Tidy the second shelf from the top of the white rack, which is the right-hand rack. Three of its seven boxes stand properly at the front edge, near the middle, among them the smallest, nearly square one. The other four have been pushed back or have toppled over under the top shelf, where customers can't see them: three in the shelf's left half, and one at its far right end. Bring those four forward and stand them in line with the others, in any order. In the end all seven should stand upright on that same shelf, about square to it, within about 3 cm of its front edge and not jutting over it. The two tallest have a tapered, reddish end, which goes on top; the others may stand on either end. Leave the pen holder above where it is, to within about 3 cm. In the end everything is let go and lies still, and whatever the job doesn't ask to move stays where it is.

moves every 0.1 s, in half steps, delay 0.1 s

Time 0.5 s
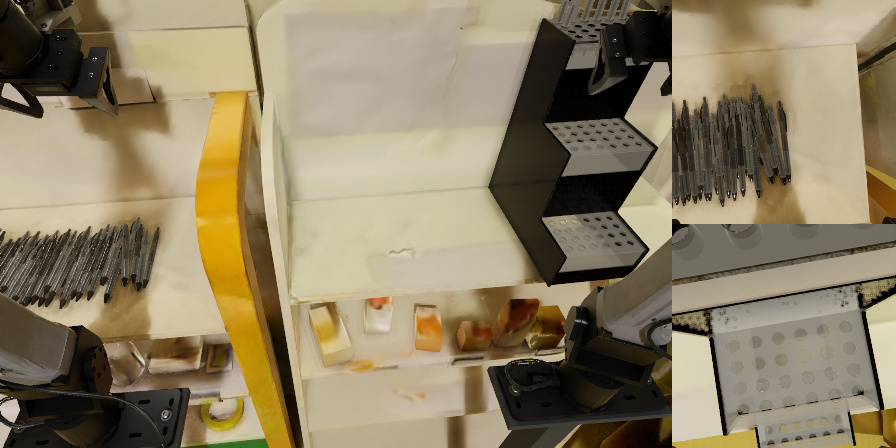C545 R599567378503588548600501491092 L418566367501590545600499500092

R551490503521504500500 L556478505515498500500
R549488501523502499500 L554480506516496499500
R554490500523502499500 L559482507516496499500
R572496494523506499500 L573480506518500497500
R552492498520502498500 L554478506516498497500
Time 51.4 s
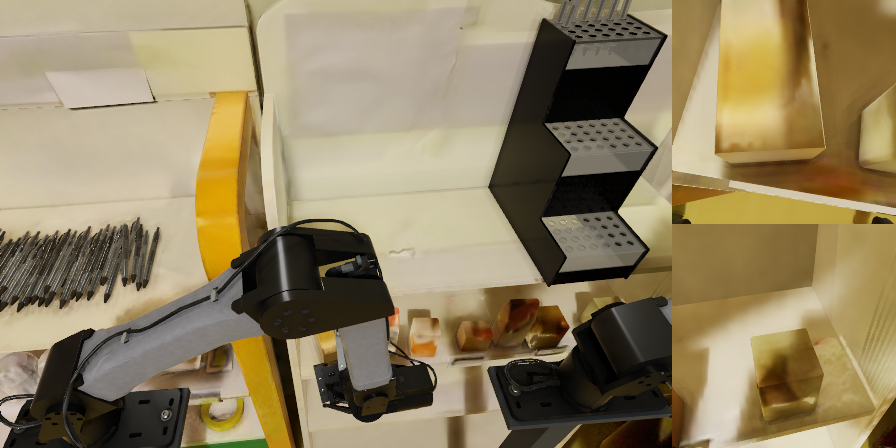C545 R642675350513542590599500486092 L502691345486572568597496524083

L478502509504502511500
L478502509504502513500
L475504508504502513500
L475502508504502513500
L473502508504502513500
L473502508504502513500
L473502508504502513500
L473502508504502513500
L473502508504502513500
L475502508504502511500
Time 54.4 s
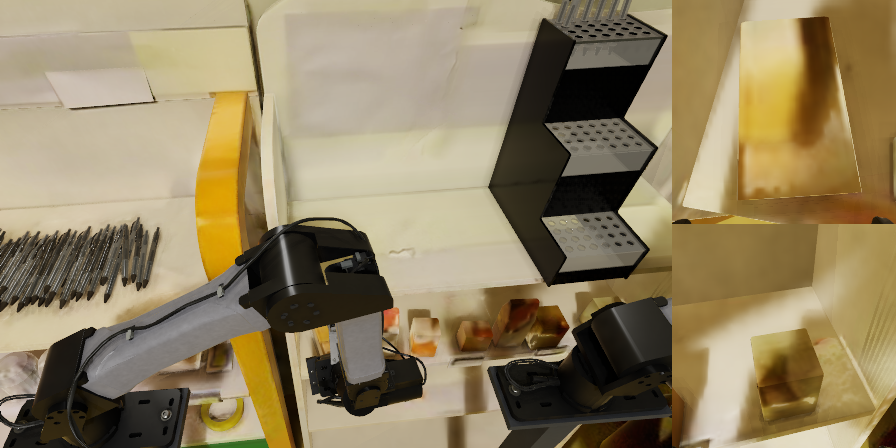C545 R642675350513542590599500486092 L496693351480568571597503525083

L514514546511504494500
L516518537505504494500
L514522531503502495500
L512520524
L512518519
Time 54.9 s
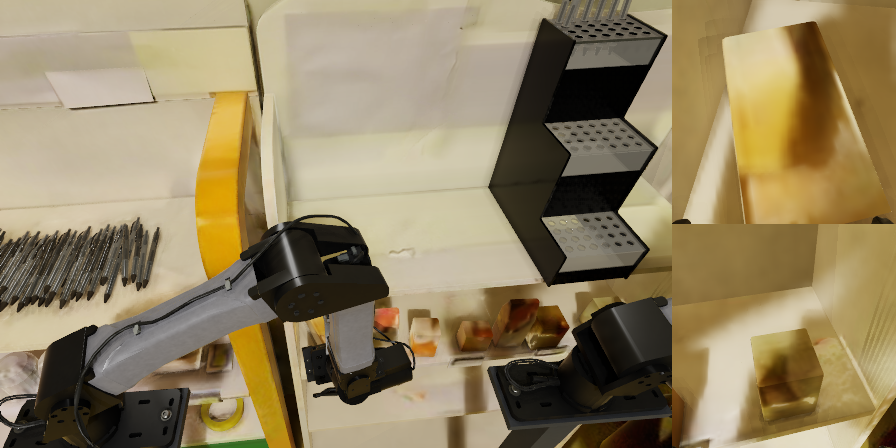C545 R642675350513542590599500486092 L494697359479564574597504525083

L520512517500502492500
L522512518500502492500
L521512519500502492500
L521512519500502492500
L520510517500500492500
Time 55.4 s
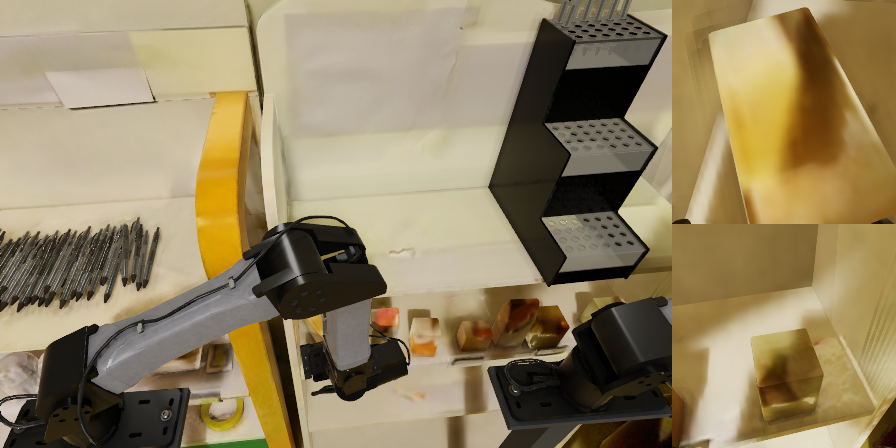C545 R642675350513542590599500486092 L493699361478564574597505524083

L521508514499500490500
L522506510501500489500
L521504508499502490500
L521504506500502492500
L521504506500500492500
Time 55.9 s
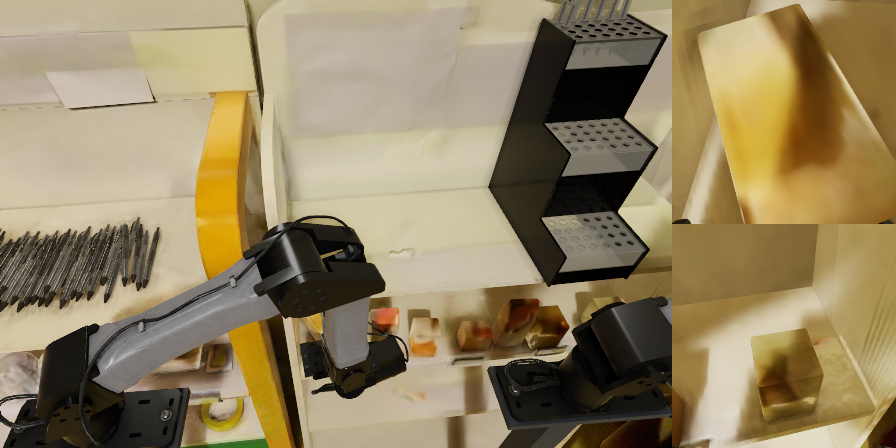C545 R642675350513542590599500486092 L493700362478564574597505524083

L520504504500500492500
L520504504500500492500
L520502504500500492500
L520502504499500490500
L520502504499500490500
L520502504500500492500
L520502504500500492500
L520502504500500492500
L520502504499500490500
L520502504499500490500
L518502505500500492500
L518502503500500492500
L518502503500500492500
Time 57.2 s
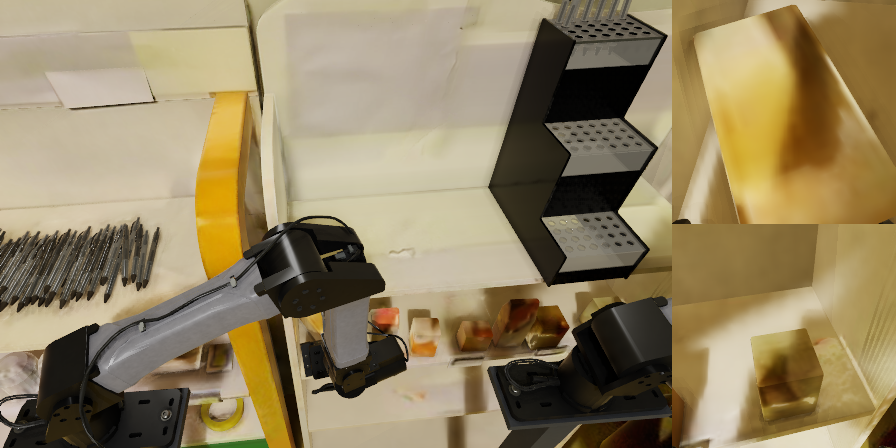C545 R642675350513542590599500486092 L493700363479563574597504524083

L518502503500500492500
L518502503500500492500
L518502503500500492500
L515502502498500492500
L511502501
L504502501
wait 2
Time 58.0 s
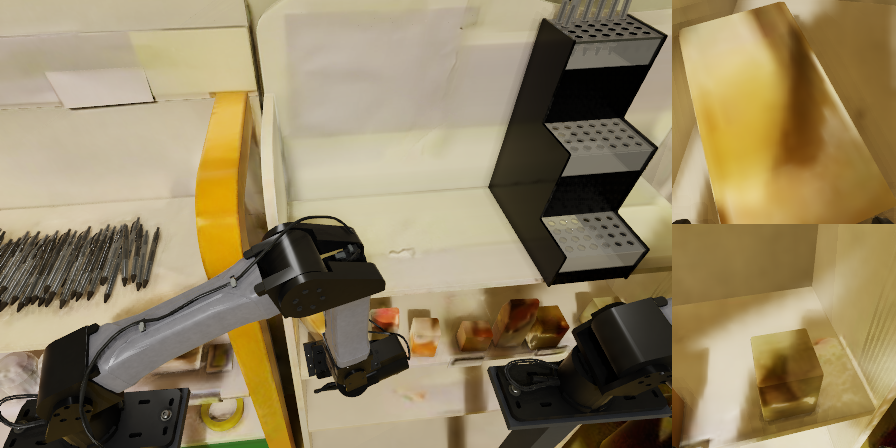C545 R642675350513542590599500486092 L495700363481564574597502524083

hold
hold
L505496496506504500500
L506494494513508502500
L506492494520512504500
L501490496526516509500
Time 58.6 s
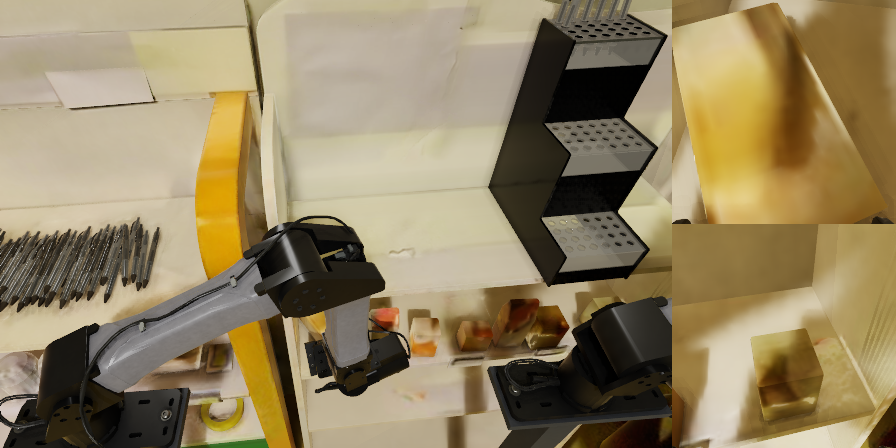C545 R642675350513542590599500486092 L496700363482564575597499524083

L499488496526516511500
L496488499524514509500
L496486501521512508500
L496486501519510507500
L495488497517508507500
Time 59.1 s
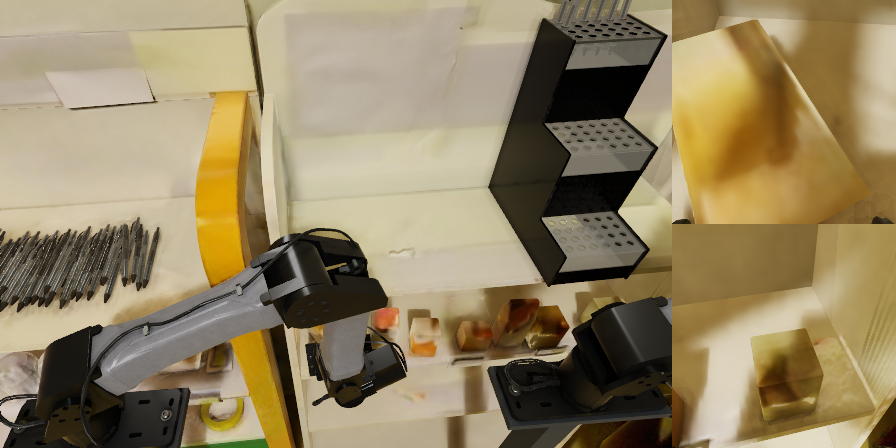C545 R642675350513542590599500486092 L497700364487555582599499516083

L494490495514506506500
L494490494511504507500
L491492492508504506500
L491492492506502506500
L491494492506502506500
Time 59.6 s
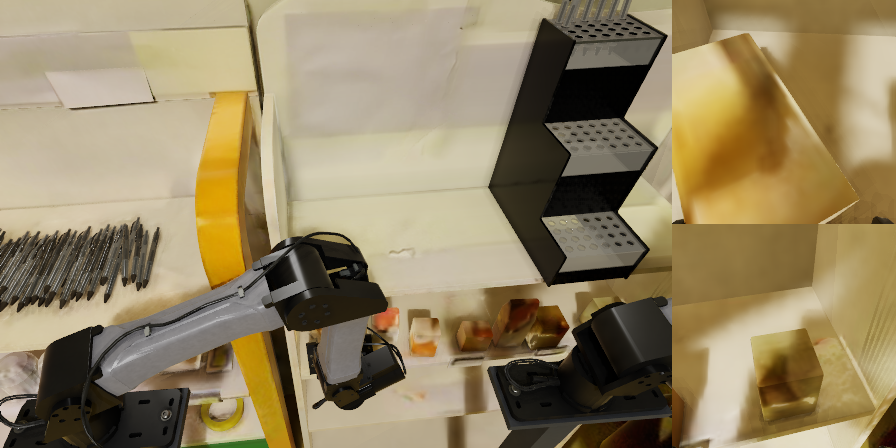C545 R642675350513542590599500486092 L498700365489552585599499514083

L489494491506502506500
L489494491506502506500
L491494490506502506500
L489494491506502506500
L489494491506502506500
L489494491506502506500
L489496491504502507500
L489496491504502507500
L491496492504502505500
L491496492504502505500
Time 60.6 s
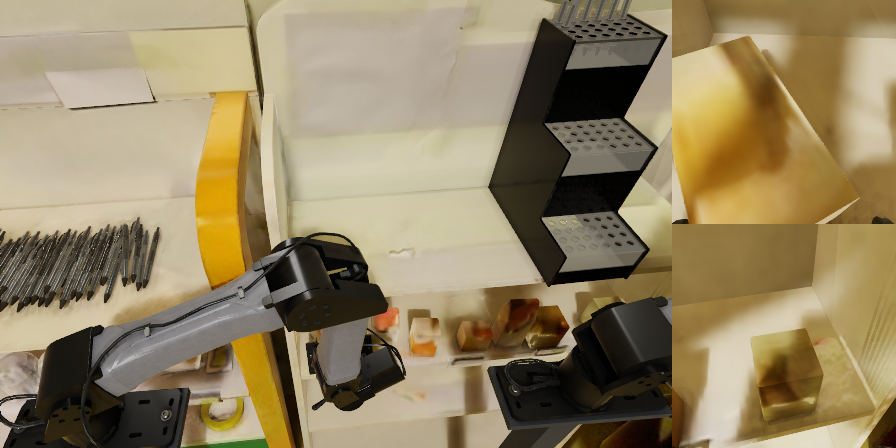C545 R642675350513542590599500486092 L497699365489551586599500513083

L491496492504502505500
L494496494
L494496494
L494496494
L494496494
L494496494
L494496494
L496498495
hold
